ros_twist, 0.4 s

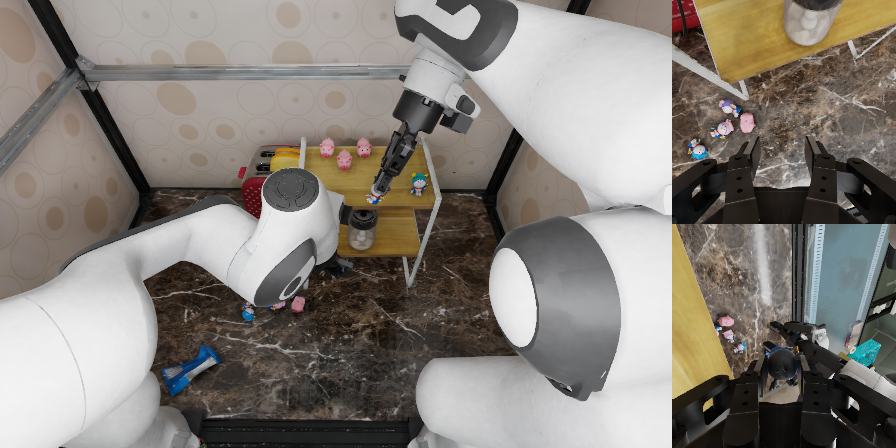R 349 -144 432, -46 40 -79, -86 2 52, 26. L 273 -37 260, 27 -8 -96, -31 -95 0, 40. Camera -137 -69 892, 64 1 -77, 2 -100 0

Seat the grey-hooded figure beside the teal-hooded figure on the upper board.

right_twist: {linear: {x: 0.124, y: -0.050, z: 0.014}, angular: {x: -0.14, y: -0.48, z: 1.25}}
right_gripper: {position: 0.000}
left_twist: {linear: {x: 0.014, y: 0.003, z: -0.156}, angular: {x: 0.23, y: -0.20, z: 1.40}}
left_gripper: {position: 0.040}
